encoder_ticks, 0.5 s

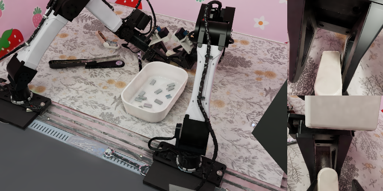R joints 11 131 74 8 -63 -59, 437 -73 41, 13 93 -34, 98 -6 20, 43. L joints -28 139 85 9 48 38, 428 -51 14, 9 -88 -47, -100 -9 -3, 26. Camera -535 -444 795, 65 34 -69, 45 -89 -2
2170,3544,2884,2139,1331,1378,43,1734,3625,3013,2150,2592,2481,26

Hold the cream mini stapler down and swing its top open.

2148,3505,2902,2068,1320,1346,42,1733,3627,3015,2141,2602,2486,0
